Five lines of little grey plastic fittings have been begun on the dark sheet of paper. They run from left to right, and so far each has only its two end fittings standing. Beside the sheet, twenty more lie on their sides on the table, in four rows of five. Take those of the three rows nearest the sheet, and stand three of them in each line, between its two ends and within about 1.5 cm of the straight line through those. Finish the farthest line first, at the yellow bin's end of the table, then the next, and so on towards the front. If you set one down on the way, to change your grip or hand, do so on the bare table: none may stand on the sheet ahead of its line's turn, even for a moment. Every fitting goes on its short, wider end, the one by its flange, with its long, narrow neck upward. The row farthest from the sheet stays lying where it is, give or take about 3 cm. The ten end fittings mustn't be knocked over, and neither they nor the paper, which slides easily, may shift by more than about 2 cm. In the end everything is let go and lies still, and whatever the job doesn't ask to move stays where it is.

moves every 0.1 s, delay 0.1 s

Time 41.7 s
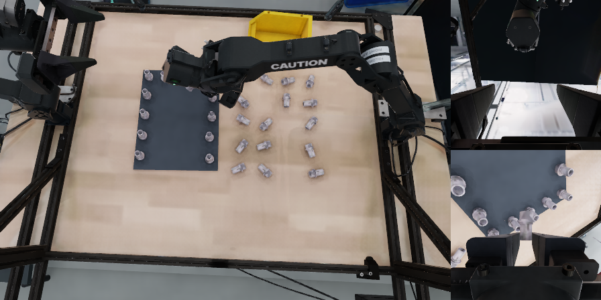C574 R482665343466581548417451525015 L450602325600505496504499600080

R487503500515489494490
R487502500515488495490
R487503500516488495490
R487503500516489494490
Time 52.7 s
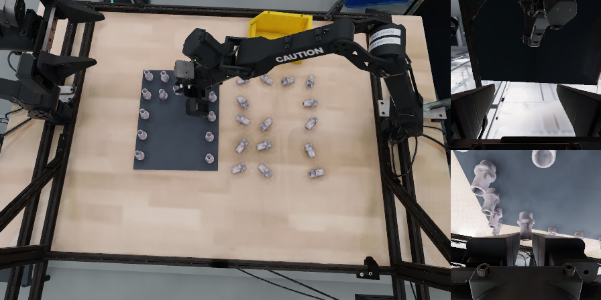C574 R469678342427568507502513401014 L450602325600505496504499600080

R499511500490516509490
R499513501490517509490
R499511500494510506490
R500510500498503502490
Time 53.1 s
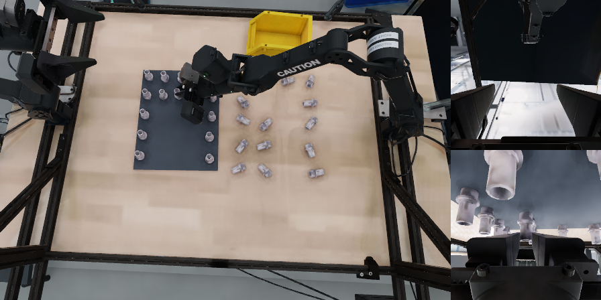C574 R469683343422560517479500402014 L450602325600505496504499600080

R500505501500500500522
R500503500500500500522
R500495500500500500517
R500489500
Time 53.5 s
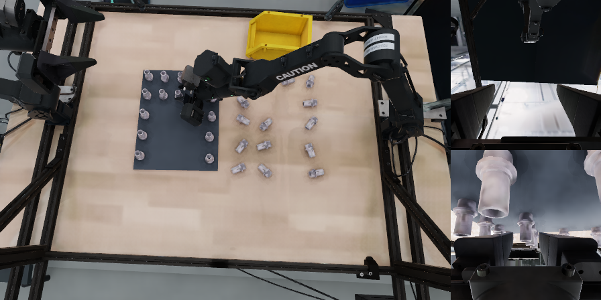C574 R469684342421559518478500402033 L450602325600505496504499600080

R506466498504493499500
R513449497508485499500
R516441496510481499500
R516442495510481498500
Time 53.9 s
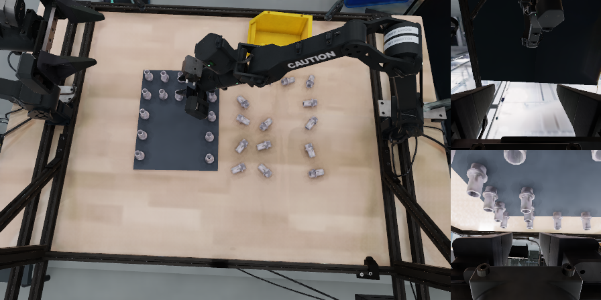C574 R472670342420559511491506401034 L450602325600505496504499600080

R510464497506489499500
R503487499502497500500
hold
hold
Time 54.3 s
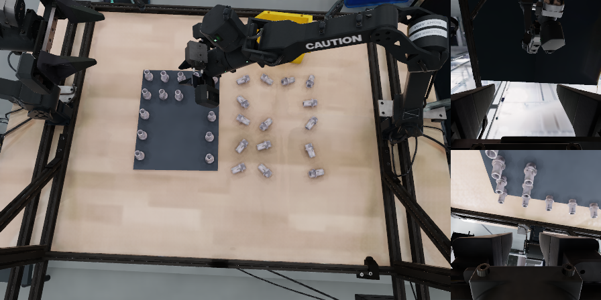C574 R475658341420560504504513401034 L450602325600505496504499600080

hold
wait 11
R503503501500498499500
R514513500501493496500
R527524500502488493500
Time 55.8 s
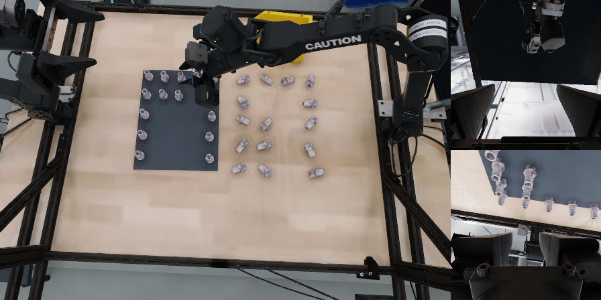C574 R476659341421561503506512401034 L450602325600505496504499600080

R540532498502482491500
R552537495500478491500
R562537490499475493500
R567534486496475495500
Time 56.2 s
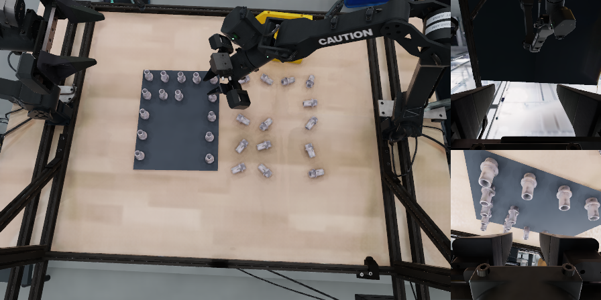C574 R494671339430569483532510406034 L450602325600505496504499600080

R569529481494475498500
R567523478492477501500
R561515477492481504500
R551509479492485505500
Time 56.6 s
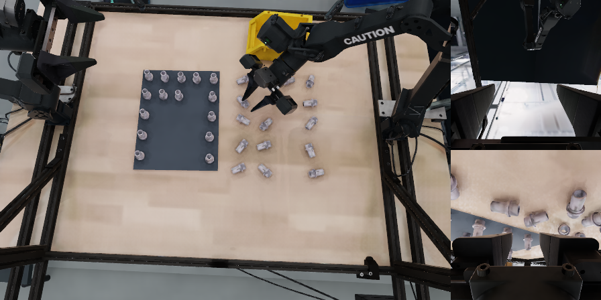C574 R521681331441567455561501421034 L450602325600505496504499600080

R538504482493489505500
R523501489495494503500
R509500496498498502500
hold
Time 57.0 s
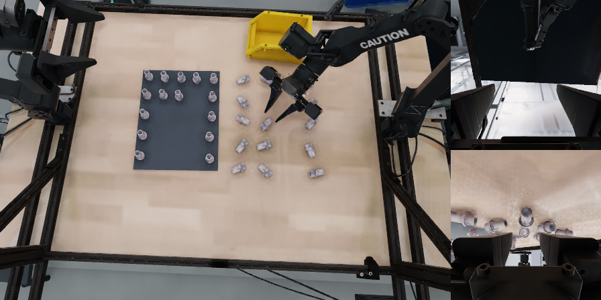C574 R534682324443559442571499429034 L450602325600505496504499600080

hold
hold
hold
R499505500
R498510499
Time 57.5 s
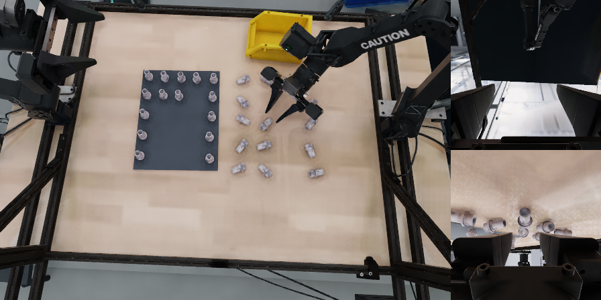C574 R534683324443559442571499429034 L450602325600505496504499600080

R498513498
R498513498
R499509499
R499508499
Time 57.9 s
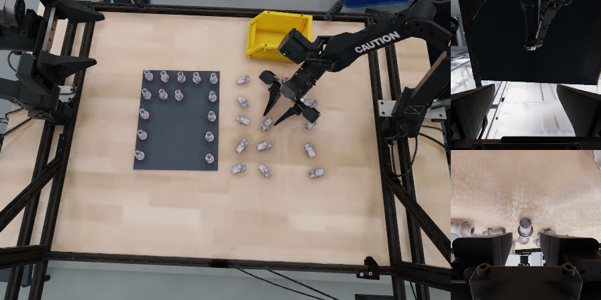C574 R533687324443558442571499429034 L450602325600505496504499600080

R499509499
R499509500
R500505500500501500473
R501503499500500500473
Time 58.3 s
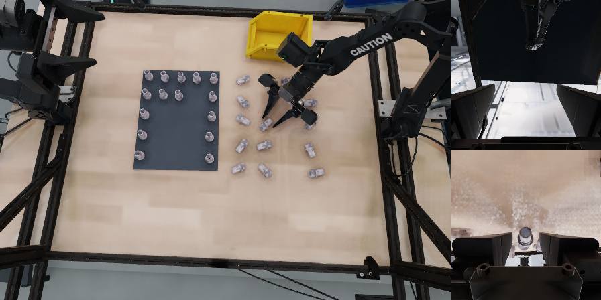C574 R533690324443558442571499429029 L450602325600505496504499600080

R500496500500500500483
R499488501500500500493
R500481500500500500493
R500476500500500500493
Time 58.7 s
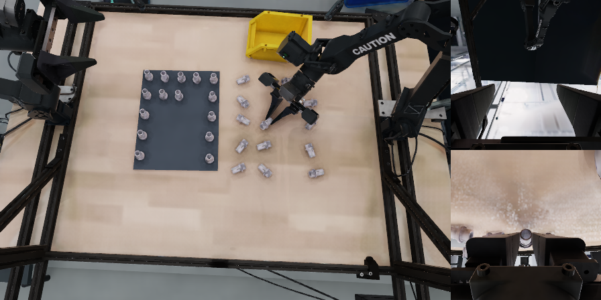C574 R533688324443558442570499429015 L450602325600505496504499600080

R500484500
R500494500
hold
hold
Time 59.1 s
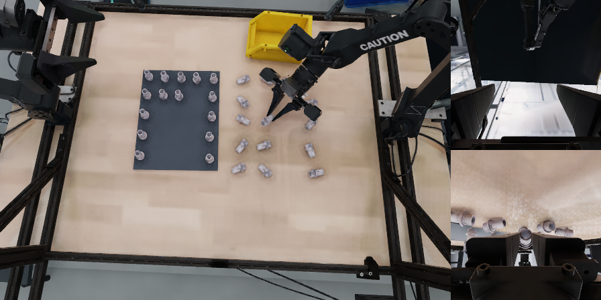C574 R533683324443559442570499429015 L450602325600505496504499600080

R489492503507495502490
R478485506513491503490
R465476510517488504490
R460472512516488504490
R461471512516489504490
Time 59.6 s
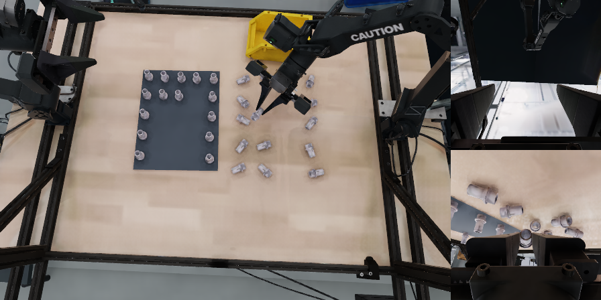C574 R523676327448566446578512439015 L450602325600505496504499600080

R466476509516488504490
R477489507516488503490
R484498505516489504490
R488502504516489504490
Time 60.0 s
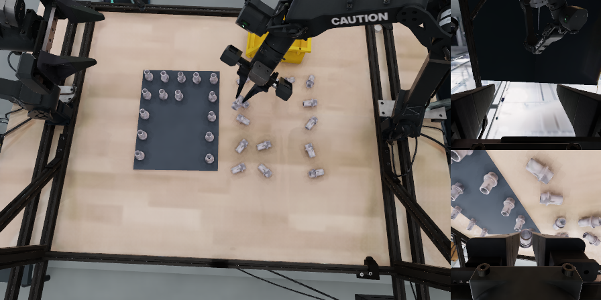C574 R511669331453575453586527458015 L450602325600505496504499600080

R488502504516489504490
R488502504516488503490
R488502505516488503490
R488502504516489504490
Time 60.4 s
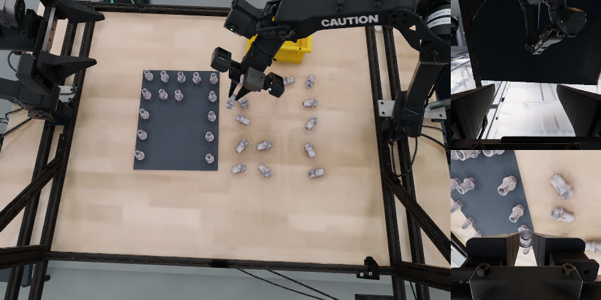C574 R507670333457582463590538480015 L450602325600505496504499600080

R487502504516489504490
R488502504516488504490
R487502505516488504490
R488503504516488503490
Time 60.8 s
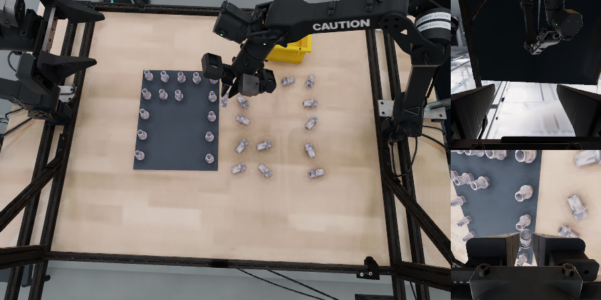C574 R502671335458587473590543501015 L450602325600505496504499600080

R487502504516489503490
R488502504517489504490
R488502504516489504490
R487503504516488504490
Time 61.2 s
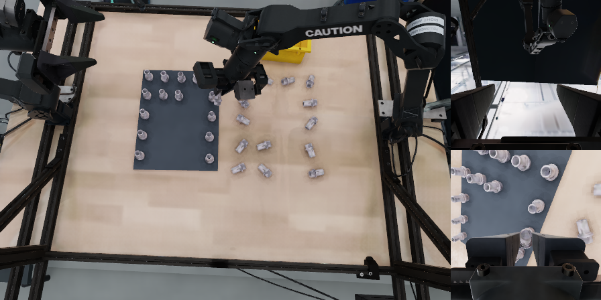C574 R497672337458590487585544528015 L450602325600505496504499600080

R487503504516488503490
R487502504516489504490
R488502504516489504490
R488504504516488504490
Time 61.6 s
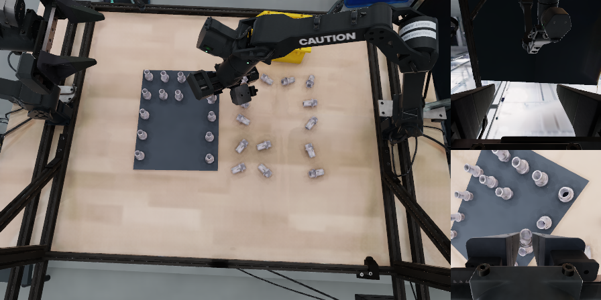C574 R492673339455589499577539551015 L450602325600505496504499600080

R488504504517488503490
R488503505517489503490
R488503504516489504490
R488505504516489504490
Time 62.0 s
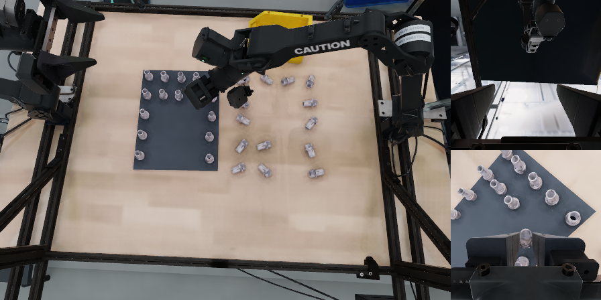C574 R487674340451586511565528571015 L450602325600505496504499600080

R488505504516489504490
R489507504516488503490
R489507503516488503490
R491509503516489503490
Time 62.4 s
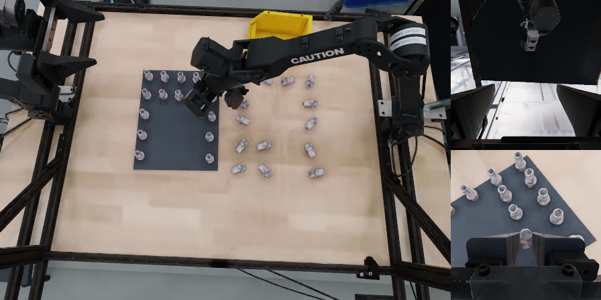C574 R483677342444581520550514585015 L450602325600505496504499600080

R493510502517489504490
R497513500510493502490
R498514500503497501490
R500512500
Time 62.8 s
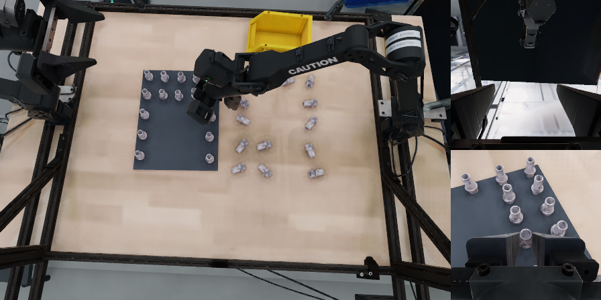C574 R481681343439575526538499592015 L450602325600505496504499600080

R500510500
R500506500500500500522
R499503500500500500522
R500496499500500499517
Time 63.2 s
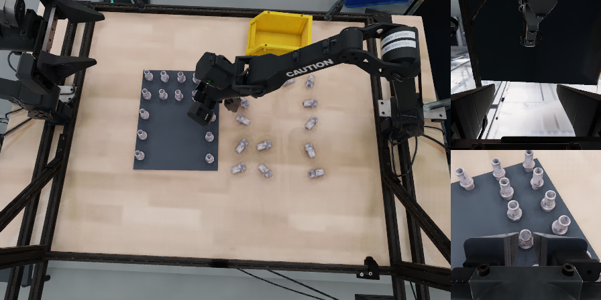C574 R481684343439575525539501592025 L450602325600505496504499600080

R500489499
R517475503501500506500
R534463507501500513500
R525474506500500510500
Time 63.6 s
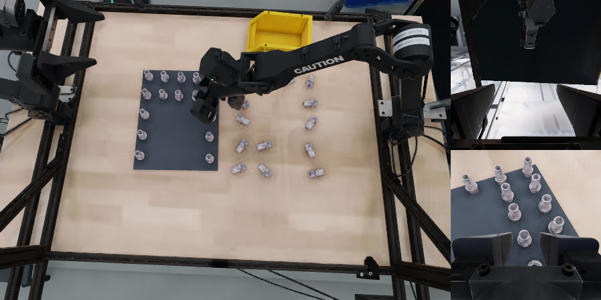C574 R483679343437574526539501592035 L450602325600505496504499600080

R508492502
hold
hold
hold
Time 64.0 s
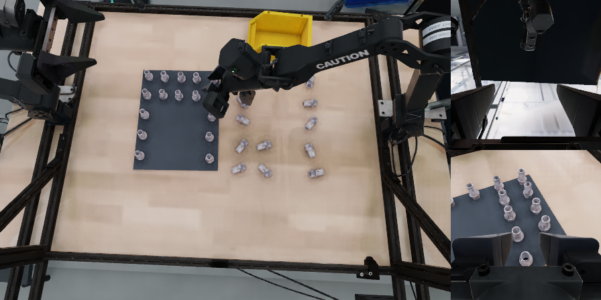C574 R489673345431568526539504592035 L450602325600505496504499600080

hold
R510502504501502497500
R536508512501506492500
R568516520502511485500
R592522524502515481500
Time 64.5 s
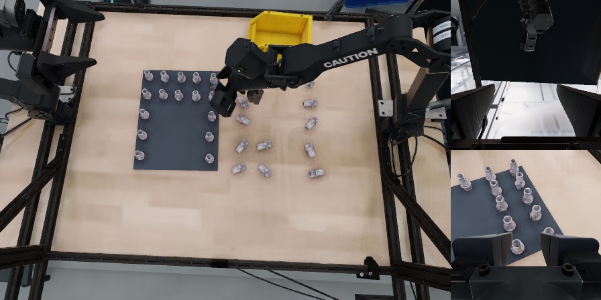C574 R499674347438572530543500590035 L450602325600505496504499600080

R600523521503516480500
R589520516503513482500
R560514509502508488500
R525505503501503496500
